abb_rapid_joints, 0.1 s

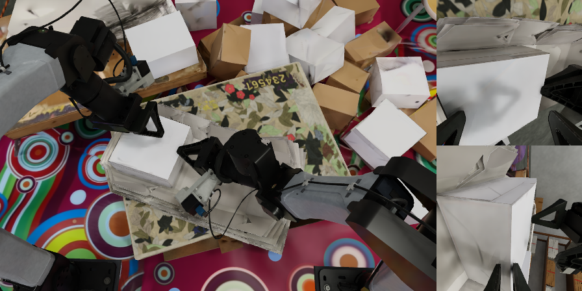R joints 50 107 39 46 -17 -96, 259 77 84, 34 86 -37, 15 34 93, 14. L joints -13 102 79 -68 27 4, 294 161 119, -12 -43 -89, -26 -85 45, 92. Camera 51 -7 703, 34 2 -94, 3 -100 -1
T_ROB_R: MoveAbsJ [50.1,107.5,39.2,45.6,-17.1,-95.9], vmax, fine, tool0;
T_ROB_R: g_MoveTo 14.3;
T_ROB_L: MoveAbsJ [-13.4,102.1,79.0,-68.1,26.8,4.1], vmax, fine, tool0;
T_ROB_L: g_MoveTo 92.2;

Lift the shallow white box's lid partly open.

T_ROB_R: MoveAbsJ [50.2,107.7,39.1,44.8,-16.9,-95.9], vmax, fine, tool0;
T_ROB_R: g_MoveTo 13.2;
T_ROB_L: MoveAbsJ [-11.5,104.2,79.5,-69.3,26.6,6.8], vmax, fine, tool0;
